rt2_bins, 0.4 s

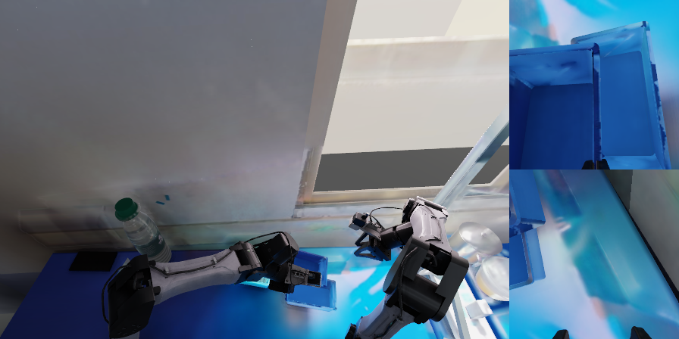R 259 -376 145, 14 60 -79, 89 -42 -16, 38. L 176 -168 134, 7 -61 -79, -92 27 -29, 3. Camera -109 -50 892, 70 0 -71, -3 -100 -2

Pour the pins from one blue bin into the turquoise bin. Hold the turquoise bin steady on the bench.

0 127 129 128 129 129 128 147 128 128 129 127 128 128 255
